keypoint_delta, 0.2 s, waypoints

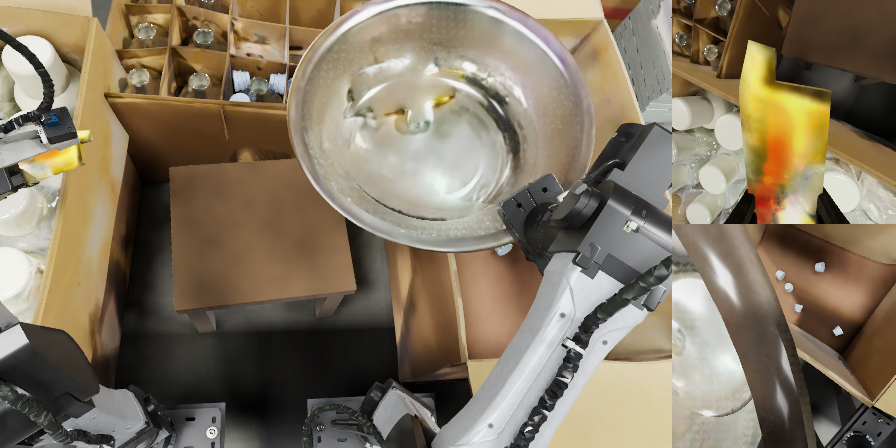R 304 524 227, 16 89 42, 57 27 -78, 10. L -314 581 292, 14 91 38, 42 29 -86, 38. Camera 1143, 12 92 37, 99 -13 0

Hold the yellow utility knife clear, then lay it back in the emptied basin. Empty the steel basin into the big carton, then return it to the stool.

R465519497482509483469504498 L500500500484489533516511467
